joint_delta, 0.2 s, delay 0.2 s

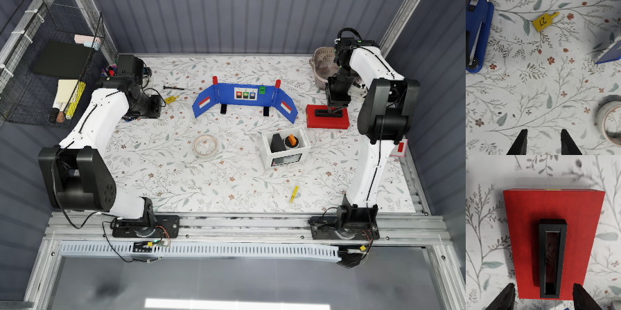R joints 0 123 106 -72 1 92, 420 -312 76, 2 0 -100, -100 5 -2, 49. L joints -1 80 67 -52 1 1, 330 296 153, 42 -2 -91, -3 -100 0, 28. Camera -196 23 840, 47 2 -88, 1 -100 -1

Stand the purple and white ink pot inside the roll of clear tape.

R539360426486482278501 L500500500500500500499
